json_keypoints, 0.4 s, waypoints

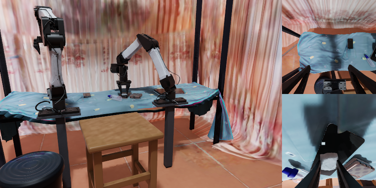R 292 -97 20, -6 0 -100, -8 -100 1, 38. L 276 372 316, 49 2 -87, 1 -100 -2, 95. Camera -1072 228 367, 92 -31 -25, -32 -95 0
{"right": {"points": [299.1, -96.5, 140.0, 294.2, -67.9, 20.0, 289.6, -125.8, 20.4]}, "left": {"points": [217.3, 369.8, 421.0, 276.4, 315.2, 315.2, 274.8, 429.7, 317.2]}}

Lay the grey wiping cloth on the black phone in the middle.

{"right": {"points": [295.3, -155.7, 201.2, 290.1, -129.1, 81.3, 287.4, -181.9, 81.4]}, "left": {"points": [217.2, 369.8, 421.0, 276.3, 315.1, 315.2, 274.7, 429.7, 317.2]}}
